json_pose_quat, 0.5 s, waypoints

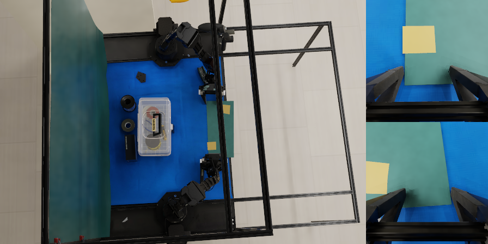R -244 -131 16, 3 75 -66, 99 -11 -8, 61. L -234 174 16, -9 -75 -66, -100 6 7, 61. Camera -38 548 2556, -1 -22 -98, -100 6 0
{"right": {"position": [-0.244, -0.131, 0.016], "rotation": [0.301, -0.689, -0.595, -0.284], "gripper": 0.061}, "left": {"position": [-0.234, 0.174, 0.016], "rotation": [0.322, 0.635, -0.653, 0.258], "gripper": 0.061}}

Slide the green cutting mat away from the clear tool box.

{"right": {"position": [-0.258, -0.137, 0.027], "rotation": [0.305, -0.683, -0.603, -0.275]}, "left": {"position": [-0.243, 0.177, 0.027], "rotation": [0.323, 0.636, -0.655, 0.250]}}
